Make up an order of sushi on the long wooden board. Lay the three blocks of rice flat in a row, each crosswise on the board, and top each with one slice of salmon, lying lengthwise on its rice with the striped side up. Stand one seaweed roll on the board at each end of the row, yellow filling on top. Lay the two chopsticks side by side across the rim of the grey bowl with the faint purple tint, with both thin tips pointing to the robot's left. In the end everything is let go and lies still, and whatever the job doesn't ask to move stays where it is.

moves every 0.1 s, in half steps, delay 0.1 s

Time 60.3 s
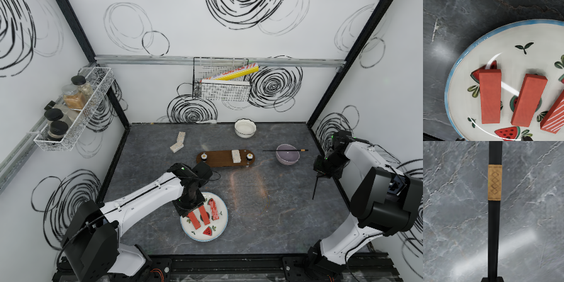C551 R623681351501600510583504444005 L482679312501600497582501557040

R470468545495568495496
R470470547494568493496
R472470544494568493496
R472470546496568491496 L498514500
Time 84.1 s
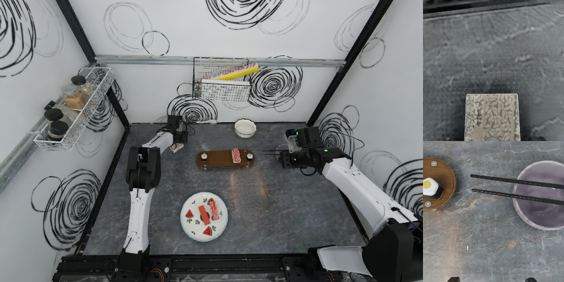C551 R580659358494584554599499513049 L458699421506578562600500491058

R493482498505498505500 L499500502
R496490499
R498496499
hold
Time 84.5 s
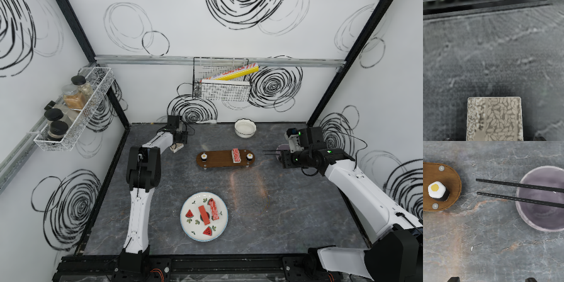C551 R580657357491582556599501514049 L458699422505578562600500491058

hold
hold
L500498500500500498470
L500496500500500498470
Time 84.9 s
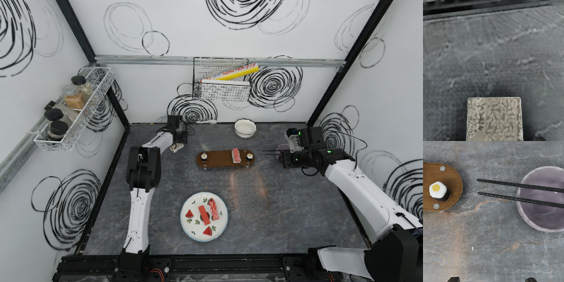C551 R580657357491582556599501515049 L458699422505578562600500491051

L500498500500500498484
L500500500498500499492
L502500500498500499492
L501500498498500499492
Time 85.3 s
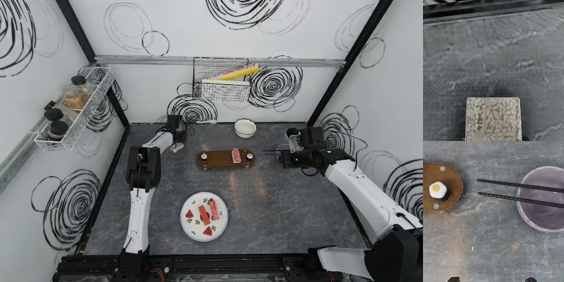C551 R580657357491582556599501515049 L458699422505577563600500491036

L500488490
L500474484
L501448479
L502420475
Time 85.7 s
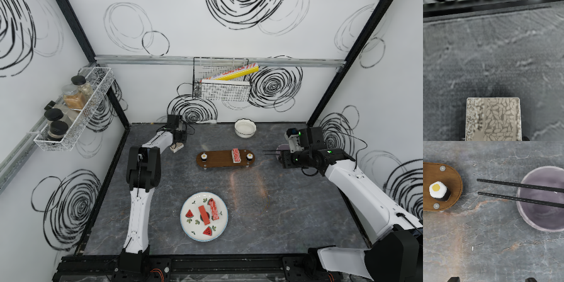C551 R580657357491582556599501515049 L458699421506579561600500491036

L522402466500496498490
L541394457500494498490
L559410446500492498490
L575436436496492499490
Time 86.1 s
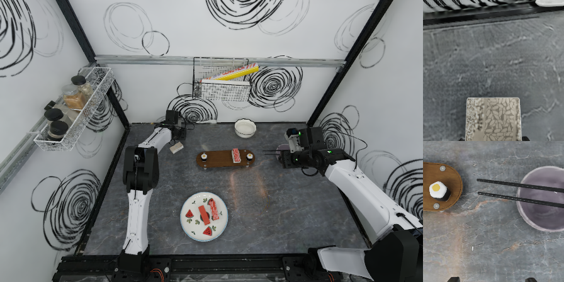C551 R580657357491582556599501515049 L459689418506579561600499492036

L582460430492492500490
L576468432494488500490
L566466434496486501490
L560462436498484500490
